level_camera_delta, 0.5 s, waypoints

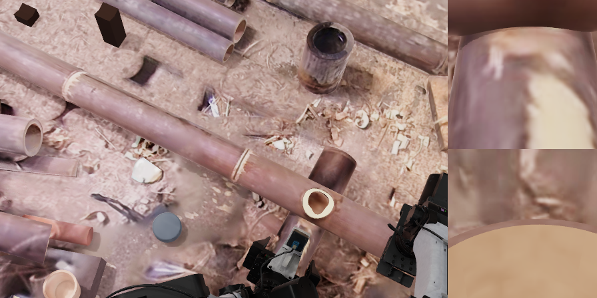R 337 1027 204, 6 100 6, -46 9 -89, 94. L 129 1062 201, 37 62 69, 87 2 -48, 94. Camera 1099, 0 93 37, 100 0 0

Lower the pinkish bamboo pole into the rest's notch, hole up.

R495463495499503500501 L495472493499501501501
